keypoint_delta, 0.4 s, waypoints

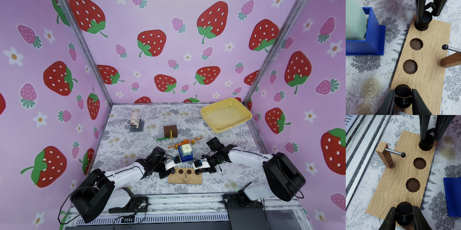R 150 851 290, -66 73 -20, -29 -1 96, 23. L -1 859 296, 65 75 15, 24 -2 -97, 22. Camera 911, 0 77 64, 100 0 0

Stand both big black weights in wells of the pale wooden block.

R499505502498500509504500489 L500500500498499512504499490
